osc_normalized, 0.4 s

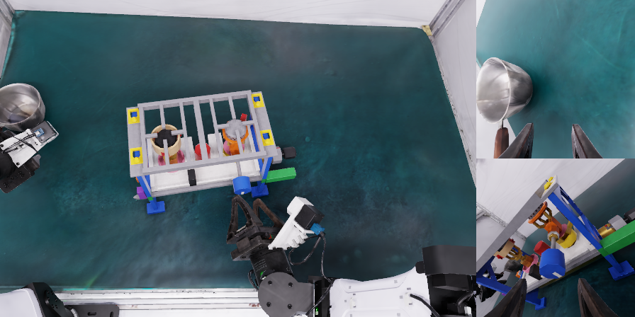R 188 -29 133, 96 28 -8, 14 -67 -73, 54. L 325 414 68, 67 -5 -74, -63 -57 -54, 36. Camera -14 21 724, 44 -5 -90, -2 -100 5

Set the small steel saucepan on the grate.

[0.000, 0.000, 0.000, 0.000, 0.000, 0.000, -0.18, -0.010, 0.132, 0.038, 0.080, -0.074, 0.148, 0.23]
